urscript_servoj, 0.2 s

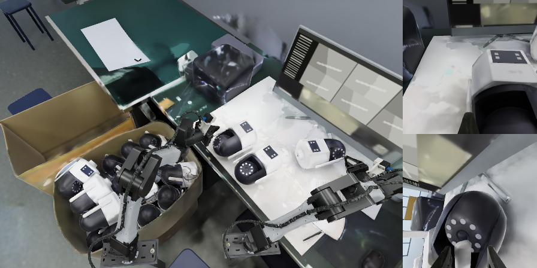R joints -76 128 89 -15 -66 15, 269 -672 105, 94 -1 -33, -31 -39 -87, 37. L joints -31 126 75 35 30 7, 462 -146 130, 47 -86 -22, -88 -48 1, 0. Camera -126 -44 981, 55 -3 -83, -7 -100 -1
servoj([-1.3247, 2.2374, 1.5477, -0.2534, -1.1566, 0.2623]) # right
rq_move(154) # right
servoj([-0.5428, 2.1956, 1.3160, 0.6186, 0.5153, 0.1188]) # left
rq_move(255) # left

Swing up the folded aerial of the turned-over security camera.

servoj([-1.3083, 2.2521, 1.5549, -0.2643, -1.1978, 0.3105]) # right
rq_move(152) # right
